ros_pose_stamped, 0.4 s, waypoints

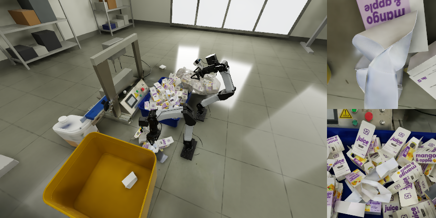R 143 -224 440, 85 -2 -53, 2 -100 7, 95. L 246 352 135, -12 27 -96, -7 -96 -26, 57. Camera -44 810 1017, 30 -65 -70, -91 -42 0
right_pose: {position: {x: 0.1431, y: -0.2241, z: 0.4401}, orientation: {x: 0.874, y: 0.029, z: 0.484, w: 0.026}}
right_gripper: {position: 0.0946}
left_pose: {position: {x: 0.2465, y: 0.3520, z: 0.1353}, orientation: {x: -0.988, y: 0.028, z: 0.065, w: 0.135}}
left_gripper: {position: 0.0568}

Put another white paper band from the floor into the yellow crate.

left_pose: {position: {x: 0.2509, y: 0.3626, z: 0.1008}, orientation: {x: -0.988, y: 0.040, z: 0.054, w: 0.140}}
left_gripper: {position: 0.0570}
